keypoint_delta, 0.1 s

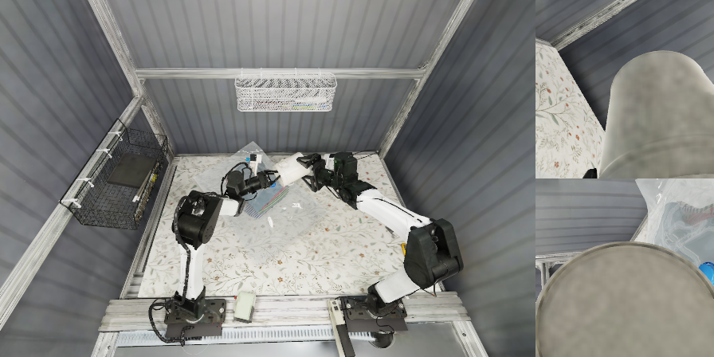R 133 635 556, -67 35 66, 29 94 -20, 89. L 44 681 567, 92 -10 38, 11 -86 -51, 36. Camera 885, 0 78 63, 100 0 0

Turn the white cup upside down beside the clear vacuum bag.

R502493497513540495491464510 L504509502499501501500502500
